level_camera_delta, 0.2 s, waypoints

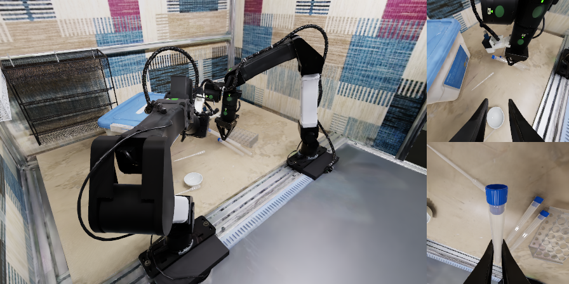R 44 481 783, -11 99 -5, 44 9 89, 13. L -49 362 637, 21 61 76, 97 0 -26, 33. Camera 564, 0 54 84, 100 0 0

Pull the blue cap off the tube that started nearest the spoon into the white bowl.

R512455508510481544487 L505497506502501499501
